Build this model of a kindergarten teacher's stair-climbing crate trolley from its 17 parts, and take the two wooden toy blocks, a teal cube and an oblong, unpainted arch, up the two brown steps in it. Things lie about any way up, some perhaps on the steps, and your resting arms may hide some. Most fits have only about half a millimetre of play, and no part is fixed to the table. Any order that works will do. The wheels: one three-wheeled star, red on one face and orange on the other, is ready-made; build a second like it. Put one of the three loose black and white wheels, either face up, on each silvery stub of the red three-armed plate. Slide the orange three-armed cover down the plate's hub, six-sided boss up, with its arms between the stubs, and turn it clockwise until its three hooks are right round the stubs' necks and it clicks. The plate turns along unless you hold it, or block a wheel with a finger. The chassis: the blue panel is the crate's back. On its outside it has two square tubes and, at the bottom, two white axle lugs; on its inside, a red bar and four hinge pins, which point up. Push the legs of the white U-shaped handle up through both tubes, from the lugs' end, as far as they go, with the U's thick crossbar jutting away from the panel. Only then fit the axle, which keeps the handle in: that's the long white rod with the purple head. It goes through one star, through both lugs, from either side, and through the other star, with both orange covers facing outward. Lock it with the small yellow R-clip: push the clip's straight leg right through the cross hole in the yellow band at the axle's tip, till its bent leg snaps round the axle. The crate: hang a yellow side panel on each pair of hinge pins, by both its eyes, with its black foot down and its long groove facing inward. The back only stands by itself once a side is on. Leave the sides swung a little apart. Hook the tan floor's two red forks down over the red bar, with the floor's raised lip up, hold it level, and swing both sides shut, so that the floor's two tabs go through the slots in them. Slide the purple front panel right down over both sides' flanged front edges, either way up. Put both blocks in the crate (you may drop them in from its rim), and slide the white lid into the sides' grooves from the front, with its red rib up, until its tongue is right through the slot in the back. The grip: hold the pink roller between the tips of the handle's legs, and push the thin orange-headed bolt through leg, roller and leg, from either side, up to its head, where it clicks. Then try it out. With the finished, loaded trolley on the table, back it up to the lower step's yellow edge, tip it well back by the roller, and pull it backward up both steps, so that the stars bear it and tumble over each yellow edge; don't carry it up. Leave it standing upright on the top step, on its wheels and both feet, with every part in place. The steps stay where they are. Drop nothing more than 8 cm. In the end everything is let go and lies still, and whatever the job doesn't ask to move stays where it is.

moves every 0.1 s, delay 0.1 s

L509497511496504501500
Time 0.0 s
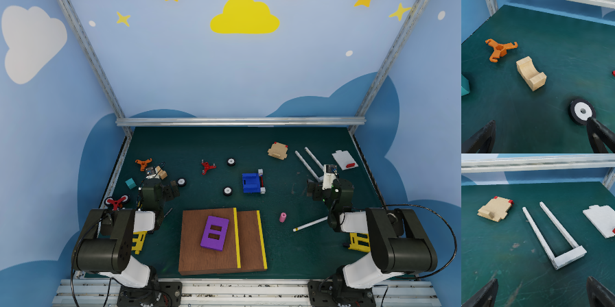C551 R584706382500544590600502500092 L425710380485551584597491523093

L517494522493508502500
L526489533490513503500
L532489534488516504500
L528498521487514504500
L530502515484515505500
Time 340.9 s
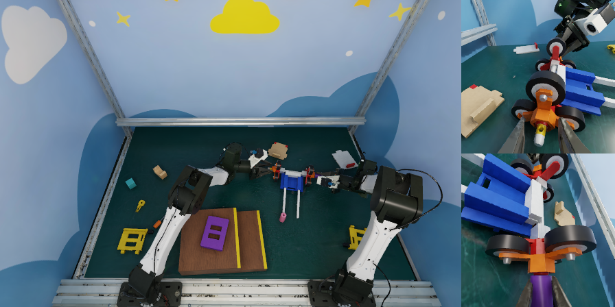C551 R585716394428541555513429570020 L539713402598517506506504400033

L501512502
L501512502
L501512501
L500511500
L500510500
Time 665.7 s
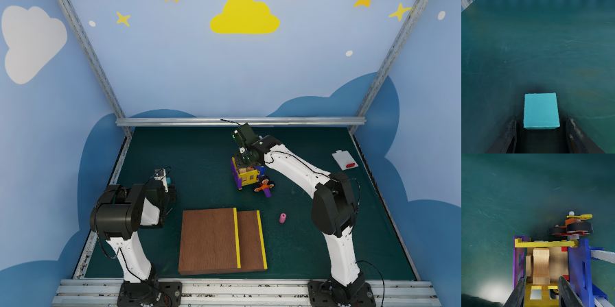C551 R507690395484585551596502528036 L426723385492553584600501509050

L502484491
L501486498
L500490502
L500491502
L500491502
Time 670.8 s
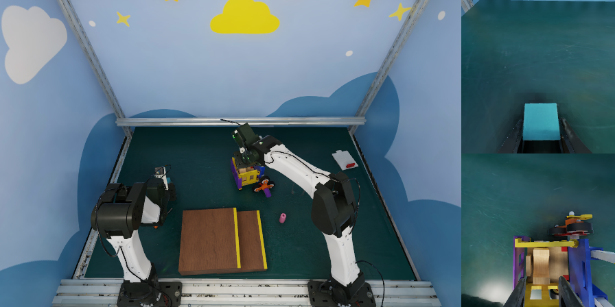C551 R507690395484585551596502528036 L426722388492551585600501509034

hold
hold
L500500500500500500467
L500500500500500500467
L500500500500500500472
L500500500500500500472
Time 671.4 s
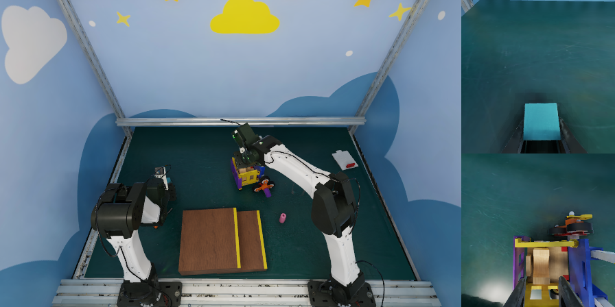C551 R507690395484585551596502528036 L426722388492551585600501509029

L500500500500500500472
L500494500
L500487500
L500480500
L500473500
L500480500
L500491498
L500502495496500500490
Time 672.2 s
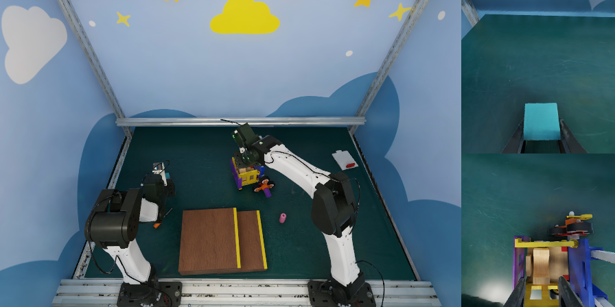C551 R507690395484585551596502528036 L426715390492548587600500509029

L500503495496500500490
L500501496
L500499497
L500497498
L500496499
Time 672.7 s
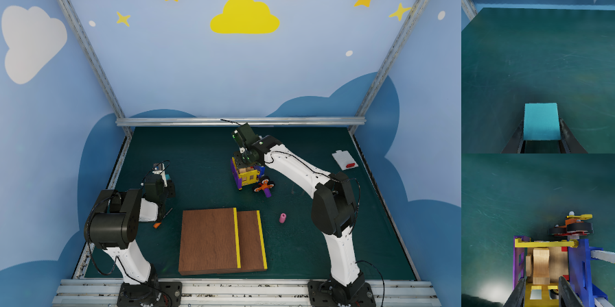C551 R507690395484585551596502528036 L426716388492552585600501509029

hold
hold
hold
hold
hold
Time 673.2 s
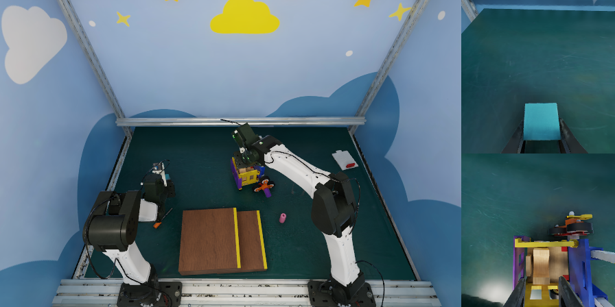C551 R507690395484585551596502528036 L426715388492552585600501509029

L500506500
L500511500
L500512499
L500515499
L500515499
L500516498
L500516497
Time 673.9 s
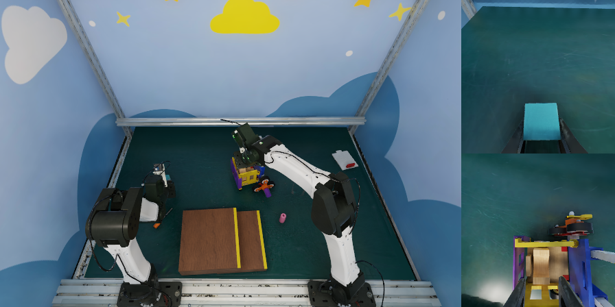C551 R507690395484585551596502528036 L426718389492552585600501509029

L500513497
L500512498
L500512498
L501511497
L501510496
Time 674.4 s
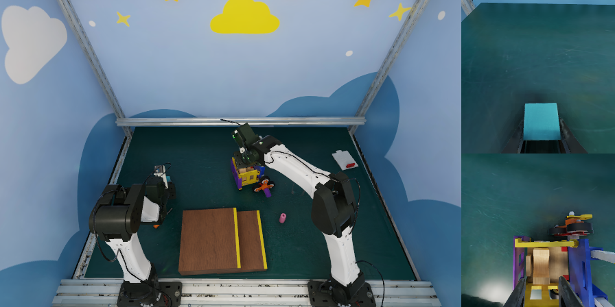C551 R507690395484585551596502528036 L426721389492551585600501509029

L501508496
L501508497
L501508496
L501509496
L501508496
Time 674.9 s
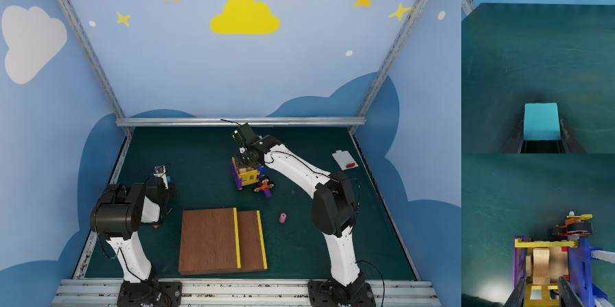C551 R507690395484585551596502528036 L426722388492551585600501509029

L501504498
L501502499
L501502499
L501502499
L501502499
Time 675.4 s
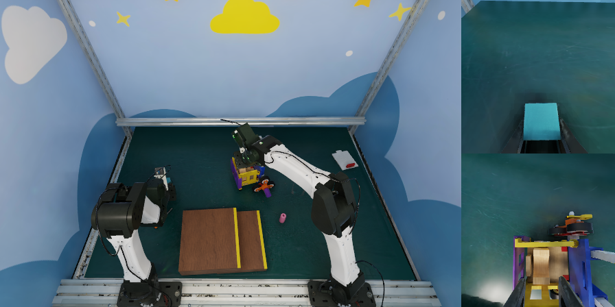C551 R507690395484585551596502528036 L426722388492551586600501510029

L501502499
L501502499
L501502499
L500502499
L500502499
L500502499
L500502499499500500522
L500502499499500500522
L500502499499500500519
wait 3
L501497498
L503495495
L503493491
L502491488
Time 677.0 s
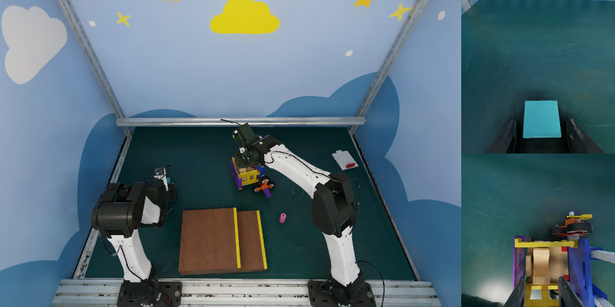C551 R507690395484585551596502528036 L426723387491552585600501510050

L502491491
L502489494
L502488496
L503486495503500500500
L503485495504500500500
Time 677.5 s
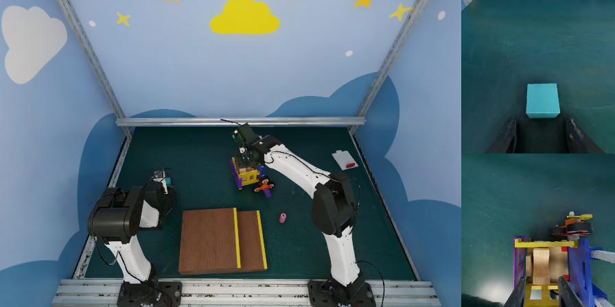C551 R507690395484585551596502528036 L426723383491554584600501510050

L503485496504500500500
L502487499503500500500
L501488502503500500500
L501489503503500500500
L501490503503500500500
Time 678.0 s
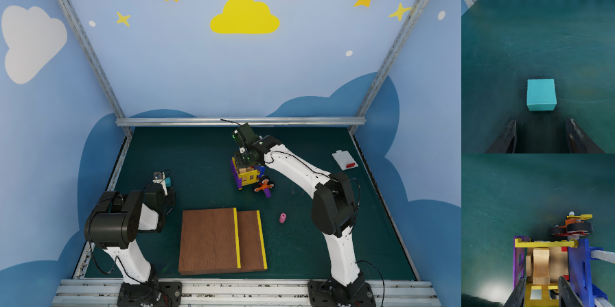C551 R507690395484585551596502528036 L426721381491554584600501509050

L501490503503500500500
L501489503504500500500
L501491503503500500500
L501494502
L501496502
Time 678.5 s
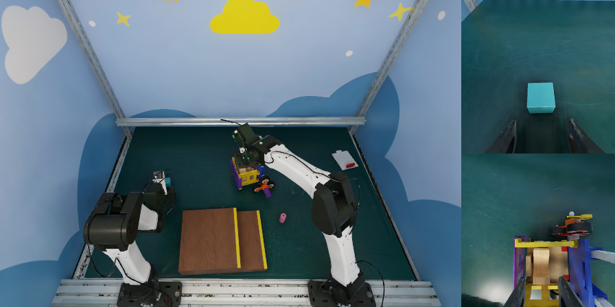C551 R507690395484585551596502528036 L426719382492552585600501509050

L500498501
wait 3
L500495495
L501491489501500499500
L501492489
L501499492
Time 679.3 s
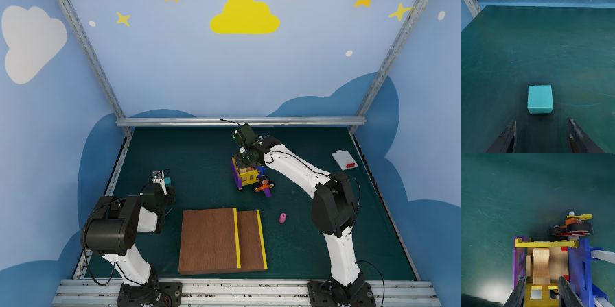C551 R507690395484585551596502528036 L427715380492549587600500510050

L501506496
L501509496497500500500
L501509496497500500500
L501508496
L500508497
L500507497
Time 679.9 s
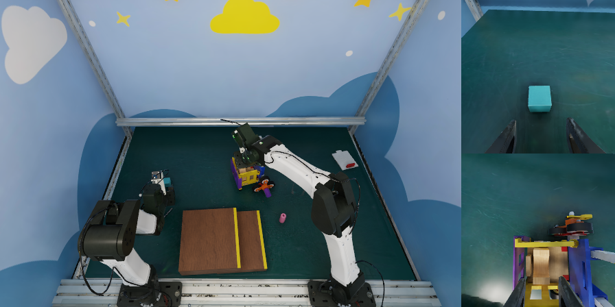C551 R507690395484585551596502528036 L427715380492549587600500510050

L500506498
L500505498
L500502499
hold
hold
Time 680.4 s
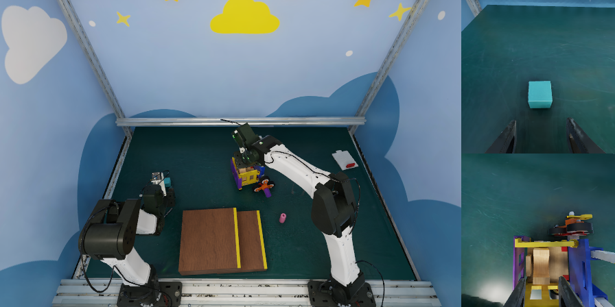C551 R507690395484585551596502528036 L427717379492550586600500510050

hold
L498503506
L497507512499500500500
L496508517
L496500523
L497494522504500500500
